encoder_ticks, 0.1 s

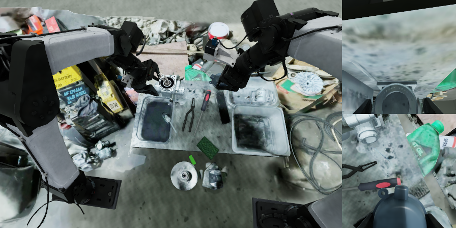R joints 23 111 90 -53 -18 -42, 378 -94 105, 13 39 -91, 93 -38 -3, 58. L joints -14 120 86 -51 32 -100, 377 130 37, -5 -52 -85, 100 -9 0, 60. Camera 57 3 562, 38 11 -92, 12 -99 -7
2311,3314,3075,1449,1845,1567,58,1894,3418,3026,1472,2407,912,60

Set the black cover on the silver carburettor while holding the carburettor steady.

2374,3314,3154,1416,1882,1687,17,1894,3419,3026,1472,2407,912,59
